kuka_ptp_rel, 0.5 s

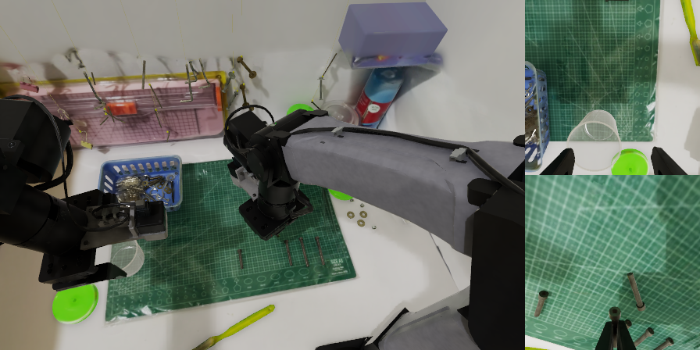R joints 29 96 61 -56 1 -1, 240 -94 45, -2 -1 -100, 50 -87 0, 5. L joints -11 74 59 -72 18 78, 200 144 133, 0 -30 -95, -100 -1 0, 64. Camera 50 -14 558, 50 -14 -85, -16 -98 6

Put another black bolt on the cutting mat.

R: PTP_REL {A1 5.04, A2 -2.31, A3 -3.04, A4 0.91, A5 -0.17, A6 16.90}
R: GRIP(0.0)
L: GRIP(64.7)
